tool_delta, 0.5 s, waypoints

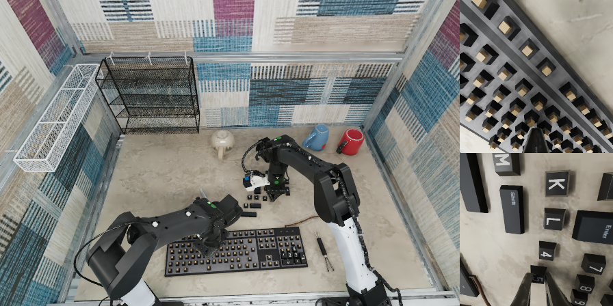R 144 875 492, -3 98 -21, 5 21 98, 14. L -72 870 297, -1 100 -3, 66 3 75, 0. Camera 899, -1 78 63, 100 2 0

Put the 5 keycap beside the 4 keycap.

R497511503495497499486 L499506515497500501500
